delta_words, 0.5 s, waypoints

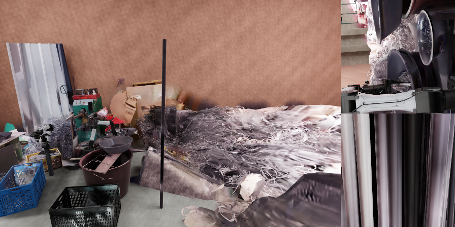R -913 1069 2662, 13 99 5, 47 -2 -88, 41. L -1686 934 2234, 99 16 -5, -15 99 1, 94. Camera 1608, 0 24 97, 100 0 0

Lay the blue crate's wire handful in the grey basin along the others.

R left 27 up 102 near 12 tipaway 2 tipright 5 open 53 L tipaway 0 open 1
